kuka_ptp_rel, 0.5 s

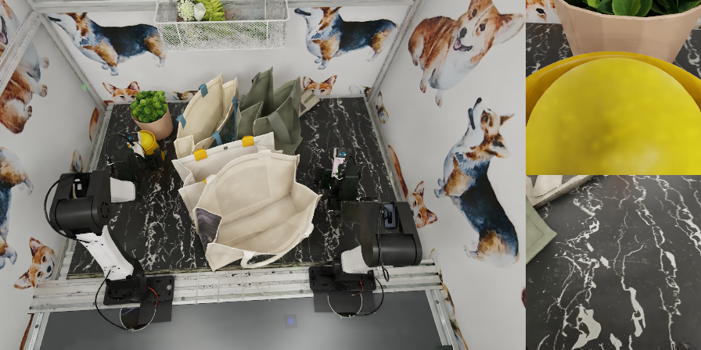R joints 1 84 19 36 0 3, 362 -324 62, 87 -4 -49, -7 -100 -4, 91. L joints 3 109 40 45 3 0, 470 335 60, 91 3 -41, 4 -100 1, 87. Camera -132 -48 921, 49 -3 -87, -6 -100 1

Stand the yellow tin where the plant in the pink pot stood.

L: PTP_REL {A1 -0.19, A2 -0.03, A3 -0.07, A4 0.06, A5 -0.18, A6 -0.06}
L: GRIP(46.8)
